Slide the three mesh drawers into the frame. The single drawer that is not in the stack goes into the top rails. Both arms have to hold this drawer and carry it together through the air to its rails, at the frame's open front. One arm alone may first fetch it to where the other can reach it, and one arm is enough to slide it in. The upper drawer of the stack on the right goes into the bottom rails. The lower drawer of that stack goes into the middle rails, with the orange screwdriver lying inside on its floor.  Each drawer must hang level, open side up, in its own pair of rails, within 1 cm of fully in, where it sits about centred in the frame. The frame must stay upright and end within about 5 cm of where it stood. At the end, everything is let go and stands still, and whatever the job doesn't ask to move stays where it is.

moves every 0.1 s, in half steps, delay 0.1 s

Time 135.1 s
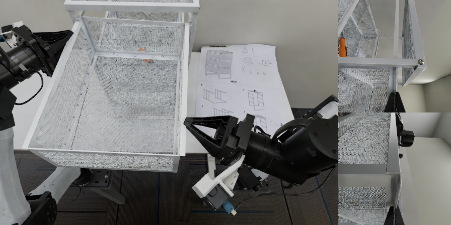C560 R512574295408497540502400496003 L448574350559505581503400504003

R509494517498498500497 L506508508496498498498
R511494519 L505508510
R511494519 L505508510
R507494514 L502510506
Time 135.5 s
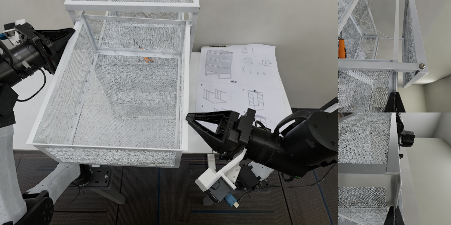C560 R513575297408497539502400496003 L449574352559505581503400504003

R506492508 L500510506
R506492504 L500512504494498498498
R506492504 L500512502494498498498
R504492504 L500510500
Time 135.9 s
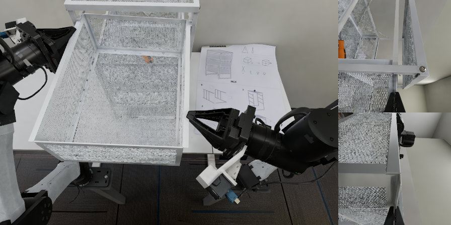C560 R513575298408497538501400496003 L449574353558505581504400504003

R504492504 L500512500
R504492504 L500512502
R504492504 L500510502
R504492504 L500510502
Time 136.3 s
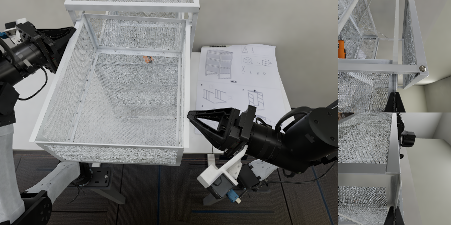C560 R514575298407498538501400496003 L449574353558505581504400504003

R502492504 L500510500
R502492502 L500510500
R502492502 L500510502
R502494502 L500510502
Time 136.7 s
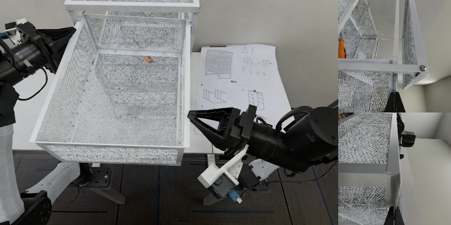C560 R514575298407498538501400497003 L449574353558505581503400504003

R502494502 L500510502
R500494502 L500510502496500498531
R502494502 L500510502496500498531
R502490502 L500508502500500500521
R502480502495500512497 L500514502
R502480502495500512497 L500514504502500506500
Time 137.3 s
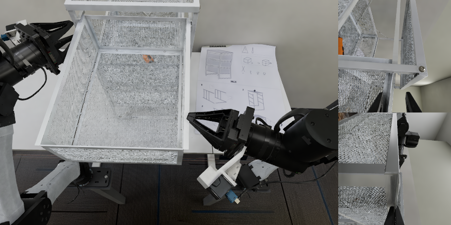C560 R514576298407501538497400494003 L449574353558505581499400507033

R502480502495500512497 L500516506502500508500
R510482531494498508498 L478516505502500508500
R521486557492498506498 L456514502502500508500
R523488555492496504498 L456514500501502510500
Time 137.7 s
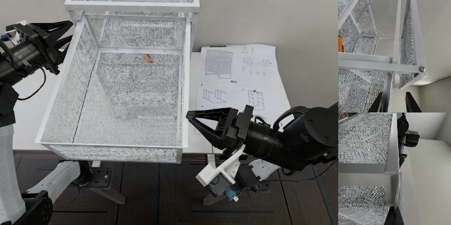C560 R513576300408500539497400494003 L449574352559504580497400507033

R525490557494492504498 L436514498503498510500
R527490562494490504498 L420514504505494512500
R521492553494492504498 L413516511505488512500
R515494549494490502498 L441518517503492512500
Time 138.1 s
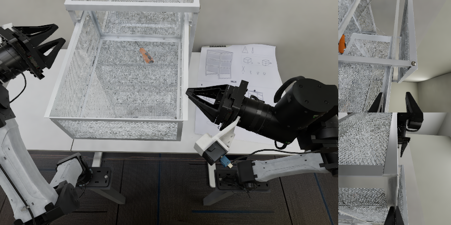C560 R514576314409501541497400496003 L441573348561503579496400507033

R509492549494486502498 L467520516503494512500
R507492552494486504498 L473518519505488514500
R503490556494486506498 L467516522505482514500
R495490556496484506498 L460516528505476514500
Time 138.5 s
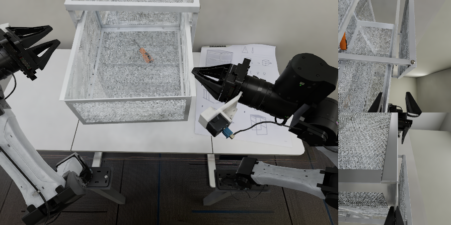C560 R517576327409501542497400497003 L440573347567503574496400508033

R491490558494484506498 L458516530505474514500
R486492567494486506498 L458518532503476514500
R484492573494490506498 L462516530503478512500
R486494567496492506498 L469514524502482508500
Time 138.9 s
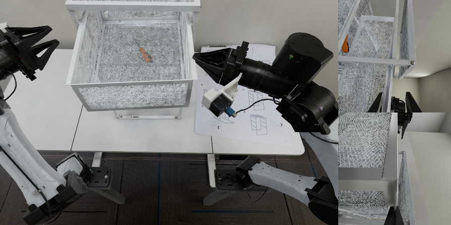C560 R518576337408501538498400497003 L439574348565504576499400506033

R489496551496492504498 L479508517502486506500
R493496526494492504498 L487506509502490504500
R493496520494494502498 L494502504502494504500
R493498518494494502498
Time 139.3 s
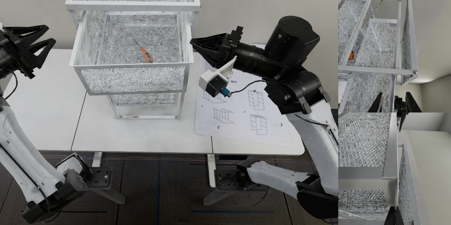C560 R517575346407500538499400497003 L435575350560505580501400506033

R493502520494494502498 L502496498
R493502516494494502498 L504496496
R493504516494496502498 L504496496
R493504518492496502498 L504496496
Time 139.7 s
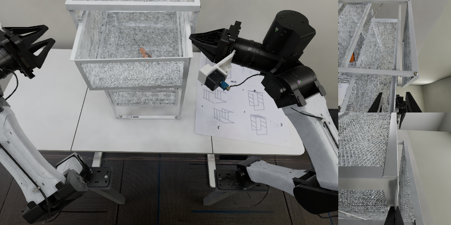C560 R517575351407500537499400497003 L435576351559506581502400506033

R493504518492496502498 L502496498
R493504518492496502498
R493504512492496502498
R494504506492498502498
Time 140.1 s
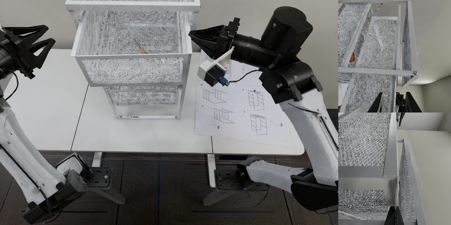C560 R516575353407500537499400497003 L435576351559506581502400505033

R494504502492498502498
R494504502492498502498
R494504502492498502498
R494504502492498502498
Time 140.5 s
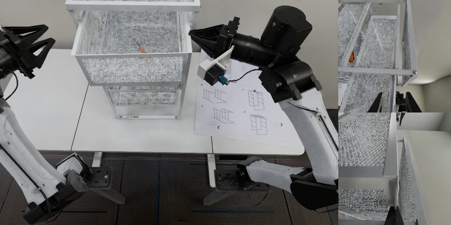C560 R516575354407500537499400497003 L435575350559505581502400505033

R496504502492498500498
R496504502494498500498
R498504500494498500498
R498504496494498500498
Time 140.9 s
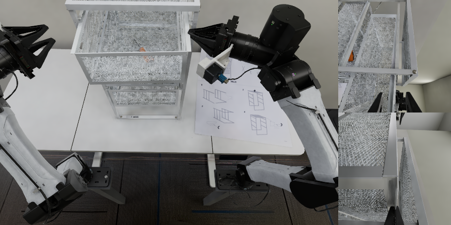C560 R516575355407500537499400498003 L435575350559505580502400505033

R500504496
R500504496
R500504496
R500504496496498500524
R500504496496500500524
R500508498494500500517
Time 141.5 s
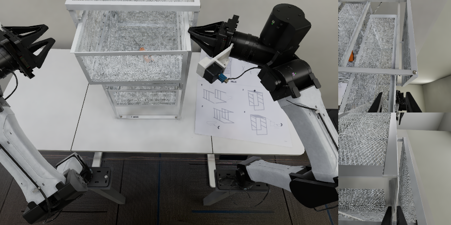C560 R516574355407499537500400496017 L435575350559505580502400505033

R500516500490500497500
R498518500490500497500
R498518500490500497500
R520524493490498497500
R543528486490496497500
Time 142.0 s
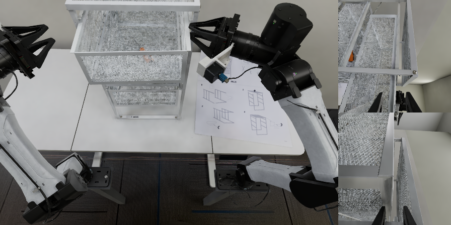C560 R516574354407499536500400496025 L435575350559505580502400505033

R554532461492502500500
R550532437492508500500
R541532418494512502500
R527522445494510500500
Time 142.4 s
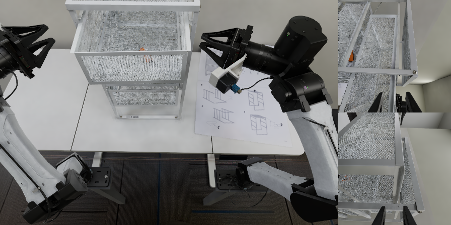C560 R524577348408499539500400497025 L435575350559505580502400505033

R510528459492516500500
R496534466488524499500
R490544471486528497500
R495538482488534497500
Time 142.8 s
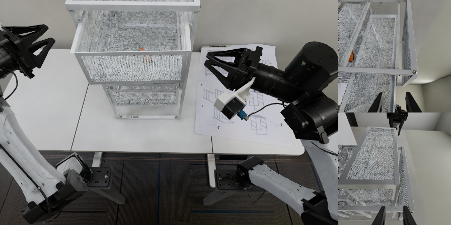C560 R525578334408497540501400496025 L435575350559505580502400505033

R498530500492540498500
R491532512492542498500
R481536517492544496500
R479530517496546496500
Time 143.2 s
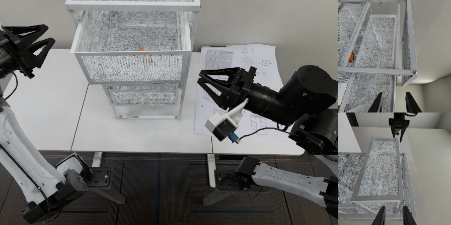C560 R520581324410498544501400498025 L435575350559505580502400505033

R463522522498548500500
R444518529500550500500
R438512533500548502500
R439506551502542504500
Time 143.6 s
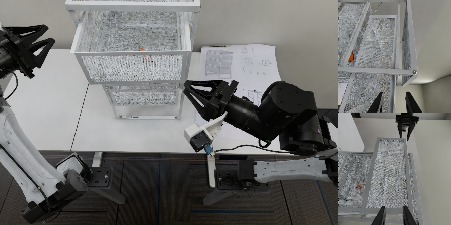C560 R512586322416502554497400499025 L435575350559505580502400505033

R448496567502536508500
R463488562501526512500
R482478569499516512500
R500466572497508514500
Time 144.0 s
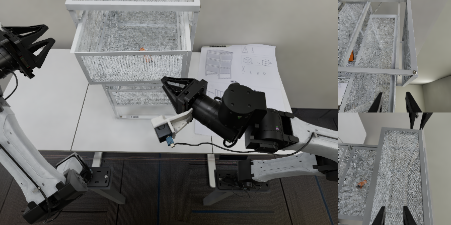C560 R501590330425506566492400500025 L435575350559505580502400505033

R503464584499504514500
R496468580499496512500
R490480568501496510500
R486482569502494508500
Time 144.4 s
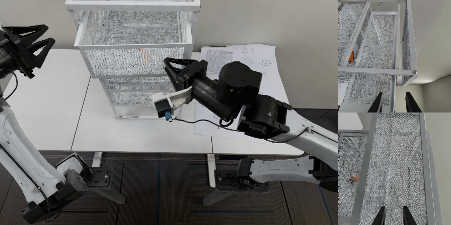C560 R502588344428506570494400502025 L435575350559505580502400505033

R486482573501494510500
R488478569501496510500
R491480562504498508500
R491478552504496508500
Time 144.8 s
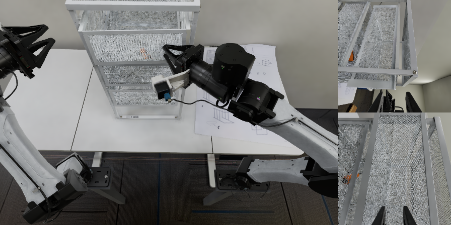C560 R501589355428507569495400504025 L435575350559505580502400505033

R494476544506498508500
R496478544506500508500
R496480536506502508500
R500480536506504508500
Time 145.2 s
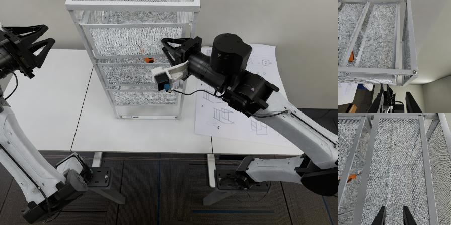C560 R500589360425506566495400504025 L435575350559505580502400505033

R504482538504508506500
R506484538504510506500
R508484538504512506500
R512486541504514506500
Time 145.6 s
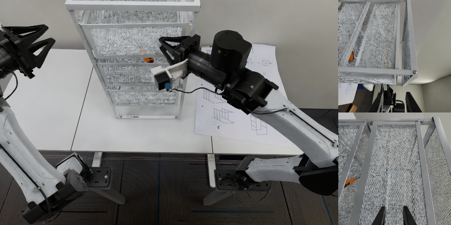C560 R499588360422506562496400504025 L435575350559505580502400505033

R513488521504516506500
R514486503504516506500
R516488473504518506500
R519488453504516506500
